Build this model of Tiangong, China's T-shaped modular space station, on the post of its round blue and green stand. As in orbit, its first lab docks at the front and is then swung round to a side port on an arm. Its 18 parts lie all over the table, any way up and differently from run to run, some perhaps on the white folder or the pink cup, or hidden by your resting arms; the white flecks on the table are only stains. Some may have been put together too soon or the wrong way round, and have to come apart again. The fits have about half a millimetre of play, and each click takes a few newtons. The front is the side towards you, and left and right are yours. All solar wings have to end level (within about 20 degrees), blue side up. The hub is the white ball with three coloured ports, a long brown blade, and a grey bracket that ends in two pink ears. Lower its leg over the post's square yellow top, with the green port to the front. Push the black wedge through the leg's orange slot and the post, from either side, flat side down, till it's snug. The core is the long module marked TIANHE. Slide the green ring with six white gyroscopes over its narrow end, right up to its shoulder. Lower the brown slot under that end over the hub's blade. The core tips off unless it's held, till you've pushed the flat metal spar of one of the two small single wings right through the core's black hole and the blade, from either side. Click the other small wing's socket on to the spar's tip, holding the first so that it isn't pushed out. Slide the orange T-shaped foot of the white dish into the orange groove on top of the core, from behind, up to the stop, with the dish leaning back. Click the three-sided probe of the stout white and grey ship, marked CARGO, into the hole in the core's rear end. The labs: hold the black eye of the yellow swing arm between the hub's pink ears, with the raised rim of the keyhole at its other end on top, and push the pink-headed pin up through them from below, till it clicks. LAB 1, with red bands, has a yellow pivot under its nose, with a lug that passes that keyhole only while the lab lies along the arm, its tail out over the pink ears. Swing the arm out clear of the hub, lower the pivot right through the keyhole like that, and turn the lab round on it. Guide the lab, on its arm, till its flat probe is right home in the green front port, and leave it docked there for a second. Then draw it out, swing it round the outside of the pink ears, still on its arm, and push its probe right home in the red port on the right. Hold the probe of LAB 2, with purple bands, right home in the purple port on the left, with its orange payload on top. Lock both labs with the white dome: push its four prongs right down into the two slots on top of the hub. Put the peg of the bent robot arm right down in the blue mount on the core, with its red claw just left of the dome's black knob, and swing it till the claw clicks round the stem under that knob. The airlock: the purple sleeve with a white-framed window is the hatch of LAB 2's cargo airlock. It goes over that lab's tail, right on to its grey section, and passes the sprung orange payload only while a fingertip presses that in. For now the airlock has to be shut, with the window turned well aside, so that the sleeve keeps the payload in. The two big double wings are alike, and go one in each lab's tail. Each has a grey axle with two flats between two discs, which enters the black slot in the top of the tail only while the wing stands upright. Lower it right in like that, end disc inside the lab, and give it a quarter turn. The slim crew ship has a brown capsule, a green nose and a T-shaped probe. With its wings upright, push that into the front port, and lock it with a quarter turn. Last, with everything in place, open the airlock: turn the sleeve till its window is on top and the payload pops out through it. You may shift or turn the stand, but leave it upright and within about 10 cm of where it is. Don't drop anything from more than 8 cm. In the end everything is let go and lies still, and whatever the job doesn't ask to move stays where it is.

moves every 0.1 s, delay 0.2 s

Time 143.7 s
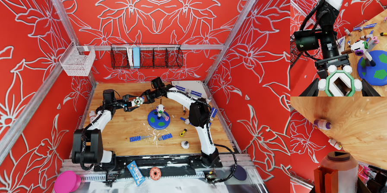C550 R495678388417556499540558429048 L493657370594515531514566426066

R490491488501495503490 L503516515497494503490
R490490488501495503490 L503517516497494503490
R489490486500495503490 L503518516497494504490
R488490486500494504490 L503519517497493504490
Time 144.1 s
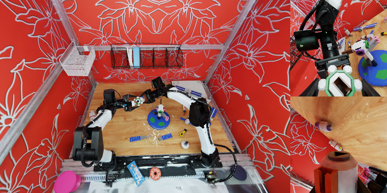C550 R496678389418557500539558428048 L493657371594514530513567427066

R488490486500494504490 L503518516497493504490
R488489485500494504490 L503518516497493504490
R488489485500494504490 L503520517496493504490
R488489485500494504490 L503520517496493504490
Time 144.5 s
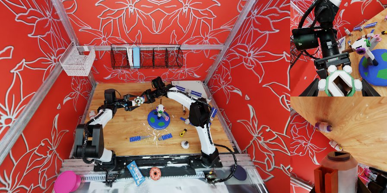C550 R496678389418557501539558428048 L493659373594514530513567427066

R488489484500494504490 L503520517496493504490
R488489484500494504490 L503519517496493504490
R488489485500494504490 L503518516496493504490
R488489485500494504490 L503519516497493504490
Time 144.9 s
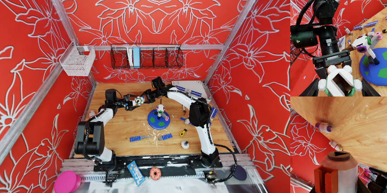C550 R496678389418557501539558428048 L494661374594514530513567427066

R489489486500494504490 L500500500500500500490
R489489486500494504490 L500500500
R489489486500494504490
R490490487500494504490
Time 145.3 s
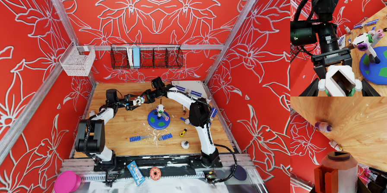C550 R495678389418557501539558429048 L494663376594515530513567427066

R490489487500494504490
R490490487500494504490
R490489487500494504490 L501501501499497502490
R490489487500494504490 L501501500497494503490
R490490487500494504490 L501501500497494503490
R490489487500494504490 L501501501498495502490
R491491488500495503490 L502504504498495502490
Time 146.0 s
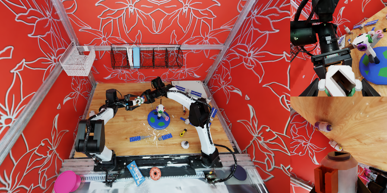C550 R495678389418557500539558428048 L494662375594515530513566426066

R492491489500495503490 L502507506498496502490
R492491489500495503490 L502508507498496502490
R492491489500495503490 L503510509498496502490
R492491489500495503490 L503512511498495502490
R492491489500495503490 L504513512499495502490
R491491488500495503490 L504515514498495502490
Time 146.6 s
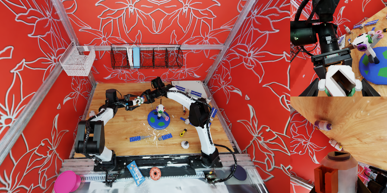C550 R495678388417556500539558429048 L494662375594515530513566426066

R491491487500494503490 L504516514498495502490
R490491486500494504490 L504517514498495503490
R489490485500493504490 L504518515497494503490
R489489484499493504490 L504520516497494504490
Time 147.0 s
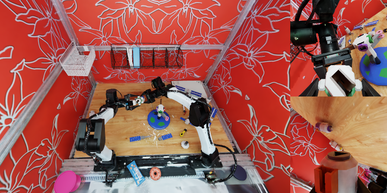C550 R496678390418557502539558428048 L494663376595513529513567427066

R488489483499493505490 L500500500500500500490
R487488482499492505490 L500500500
R487488481499492505490 L499501500
R487488482499492505490 L500501500
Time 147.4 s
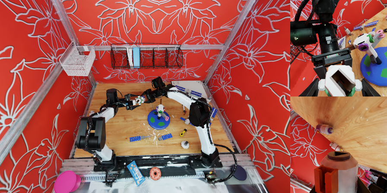C550 R496679390419558503539558428048 L494663377595512528513567427066

R487488482499492505490
R487488482499492505490 L497505502498497501490
R487488482499492505490 L494508505497495502490
R488488482499492505490 L492512506495493503490
R488488483499492505490 L492515507493492503490
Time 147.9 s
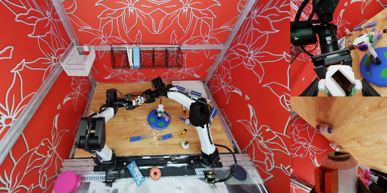C550 R496679390419558503539558428048 L494663377595512527513567427066

R488488483500492505490 L491518507492491504490
R488488483500492505490 L490521508491490504490
R488488483500492505490 L490522509491490504490
R489488484500492505490 L490522509491490504490
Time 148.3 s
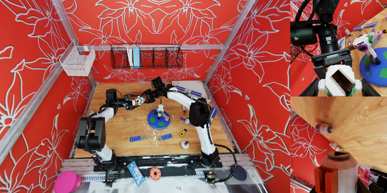C550 R496679390419558503539557428048 L494663377596512527512567427066

R489488484500492505490 L491522509491490504490
R489488484500492505490 L493523509491490505490
R489488484500492505490 L495525510491491505490
R489488484500492505490 L495526511491491505490
R489488484500492505490 L495527513491491505490
R489488484500492505490 L495527513491491505490
R489488484500492505490 L495527513491490505490
R489488484500492506490 L495527513491490505490
R489488484500492506490 L495527513491490505490
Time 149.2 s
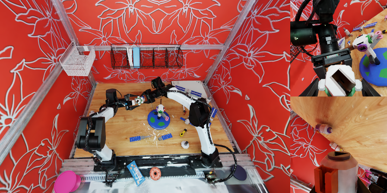C550 R496679390419558503539557428048 L494663376596512527512566426066

R489488484500492506490 L494527513491490505490
R489487484500491506490 L494526513492490505490
R488486484500491506490 L494525513492490505490
R488486484500491506490 L494526513492490505490
R488486484500491506490 L495523511492490505490
R488486484500491506490 L496520510493491505490
R489486484500492506490 L497518508494491504490
R488486484500491506490 L497516507494492504490
R489486484500491506490 L497513506495492504490
R489486484500492506490 L498511505495492504490
R488486484500492506490 L498508504496493504490
R489487484500492506490 L499506502497493504490
R489487484500492506490 L500504501497494503490
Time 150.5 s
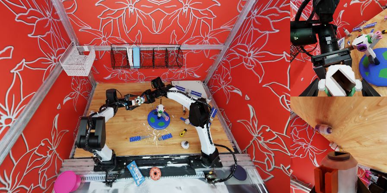C550 R496679390419558503539557428048 L494663376596512526512566426066

R489487485500492505490 L501502500498494503490
R490488485500492505490 L501503501498495503490
R490488485500492505490 L501504502498495503490
R490489486501493504490 L500500500500500500490
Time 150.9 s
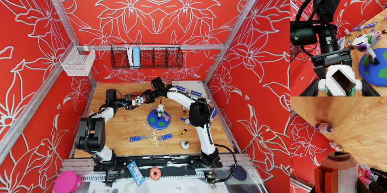C550 R495679389418557502539557428048 L494663376595513527513566426066

R490489486501493504490
R491489486501493504490
R491489486501493504490
R491489486501493504490 L500499499499498502490
R491489486501493504490 L500499498499495503490
R491489486501493504490 L500499498499495503490
R491489487501493504490 L500499499499496503490
R492491488501494503490 L501501500499496502490
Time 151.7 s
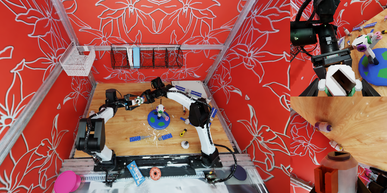C550 R495678389418557501539557428048 L494662376595513527513565425066

R492493489500494503490 L501502501499496502490
R493493489500494503490 L501503501499496502490
R493493489501494503490 L501503501499496502490
R492493489501494503490 L501503501499496502490
R493493489500494503490 L501503501499496502490
R493493489500494503490 L501505503499496503490
R493493489501494503490 L502507506498495503490
R493493489501494503490 L502508506498495503490
R493493489500494503490 L503509508498495503490
R493493489500494503490 L503512510498495503490
R493493489500494503490 L503512511498495503490
R492493489500494503490 L504514512498495503490
R492493489500494503490 L504516514498495503490
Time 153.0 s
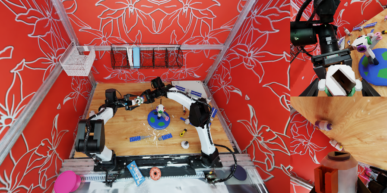C550 R495677388417556501539558428048 L493662375595513528513565425066

R492493488500494503490 L504516513498495504490
R492492488500493504490 L504517515497494504490
R491492486500493504490 L504519516497494504490
R490492486500493504490 L504519515497493504490
